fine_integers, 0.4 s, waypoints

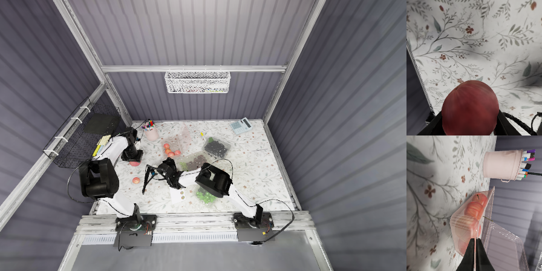R 352 176 60, 90 27 -34, 32 12 94, 4. L 315 370 106, 4 18 -98, -2 -98 -18, 52. Camera -129 -41 889, 63 -1 -78, -2 -100 0
35165,17646,5967,12480,17149,11905,402,31521,36966,10594,-29562,319,-504,5229

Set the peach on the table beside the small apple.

35155,17609,5922,12461,17254,11890,0,29130,39189,7700,-29098,380,-1193,4690
